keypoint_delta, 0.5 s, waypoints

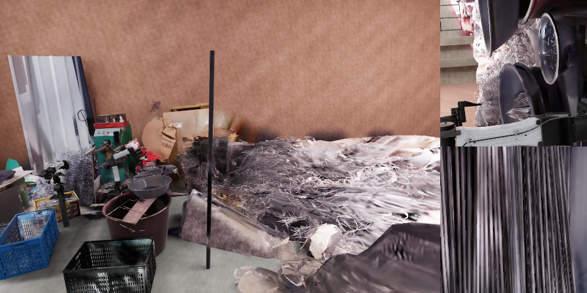R -981 920 2630, 36 92 14, 47 -5 -88, 94. L -1686 934 2234, 99 16 -5, -15 99 1, 94. Camera 1608, 0 24 97, 100 0 0

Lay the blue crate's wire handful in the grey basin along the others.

R459500482490502504501503500 L500500500499504500501495500
